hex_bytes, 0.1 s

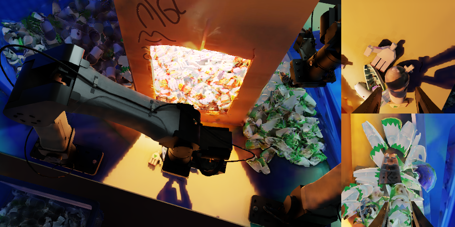R 357 608 383, -1 99 16, 100 1 3, 31. L 20 675 173, -2 100 0, -27 -1 -96, 47. Camera 717, 0 90 43, 100 0 0

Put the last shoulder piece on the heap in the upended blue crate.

8008008007FF800807B9A7FF8008298008008007B0
